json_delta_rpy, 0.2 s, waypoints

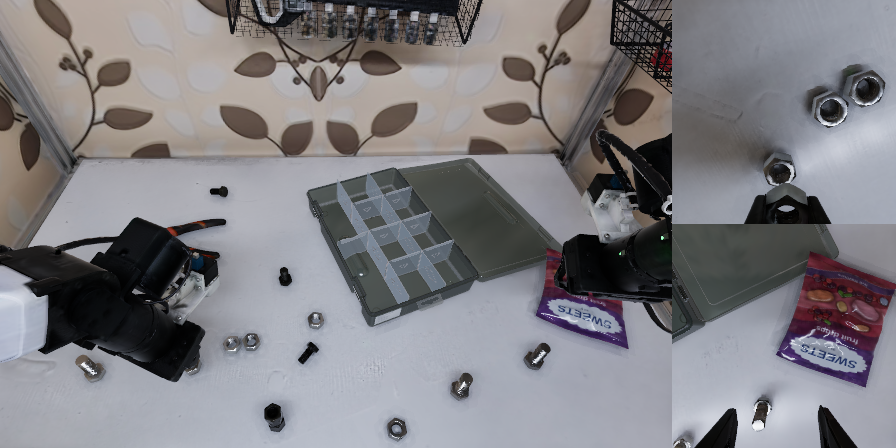R 296 -345 142, 40 -6 -91, -14 -99 0, 50. L 250 185 55, 20 -9 -97, -42 -91 0, 23. Camera 10 -13 571, 68 -2 -74, -3 -100 0

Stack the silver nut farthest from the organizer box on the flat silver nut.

{"right": {"position": {"x": -0.3, "y": -0.1, "z": -0.5}, "rotation": {"roll": 0.1, "pitch": 0.2, "yaw": 0.0}}, "left": {"position": {"x": 4.9, "y": 1.5, "z": -13.7}, "rotation": {"roll": 0.2, "pitch": 0.1, "yaw": 0.2}, "grip": 0.12}}
